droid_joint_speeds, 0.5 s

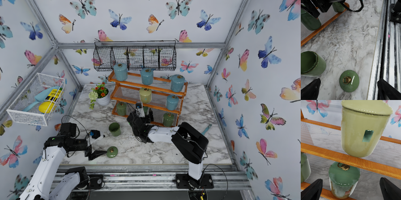R joints 55 106 59 18 55 15, 374 -17 155, 96 -7 -28, -3 -99 14, 89. L joints 8 49 37 -63 52 72, 156 192 152, 25 -77 -59, -95 -31 1, 88. Camera -122 -59 872, 63 -1 -78, -1 -100 0

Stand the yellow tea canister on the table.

[0.00, -0.04, 0.01, 0.04, 0.00, 0.01, 0.00, 0.00, 0.00, 0.00, 0.00, 0.00, 0.00, 0.00]
